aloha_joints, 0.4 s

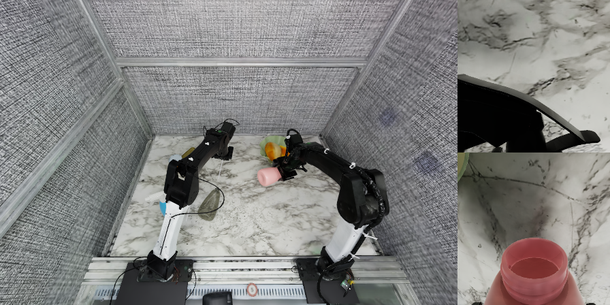R joints 11 109 83 -51 -16 80, 391 -180 89, 16 31 -94, -90 -34 -27, 65. L joints -25 136 125 -61 -5 -14, 492 89 93, 32 -4 -95, -19 -98 -2, 30. Camera -55 65 796, 64 0 -77, -1 -100 0
[-0.441, 2.367, 2.179, -1.063, -0.083, -0.241, 0.32, 0.191, 1.905, 1.444, -0.889, -0.287, 1.404, 0.70]

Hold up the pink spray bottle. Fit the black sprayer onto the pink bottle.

[-0.464, 2.058, 1.829, -0.825, 0.021, -0.182, 0.00, 0.249, 1.664, 1.242, -0.721, -0.271, 1.268, 0.26]
